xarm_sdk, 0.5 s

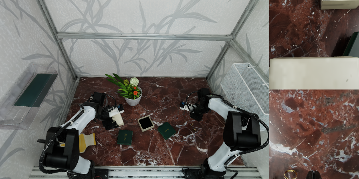R 342 -317 53, 17 8 -98, 87 -48 11, 3. L 289 190 96, 18 -48 -86, -93 -37 1, 87. Camera -114 75 885, 63 -1 -77, 0 -100 1
right.set_servo_cartesian([342.3, -316.7, 52.5, 173.7, -8.6, 62.1])
right.set_gripper_position(31)
left.set_servo_cartesian([289.4, 189.8, 96.0, 179.5, -31.2, -68.1])
left.set_gripper_position(781)

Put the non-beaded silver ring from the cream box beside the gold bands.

right.set_servo_cartesian([336.7, -320.0, 29.0, 175.0, -7.0, 61.4])
right.set_gripper_position(0)
left.set_servo_cartesian([289.3, 189.8, 96.1, 179.5, -31.1, -68.0])
left.set_gripper_position(762)
